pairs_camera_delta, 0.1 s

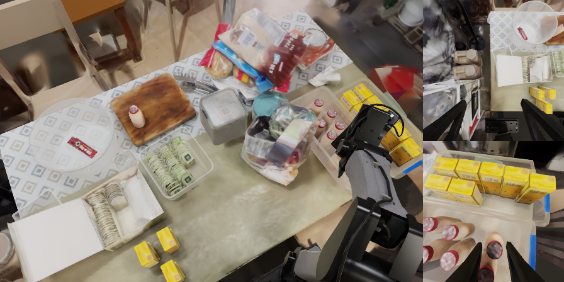R 390 19 812, 46 -2 89, 65 69 -33, 42. L -402 218 475, -23 2 97, 87 -44 22, 92. Camera 828, 0 -44 -90

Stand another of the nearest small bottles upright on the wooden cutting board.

R: position x=+2 y=+5 z=+12 rotation rx=-2.1 ry=-0.7 rz=+0.3 grip=-1 | L: position x=+0 y=+0 z=+0
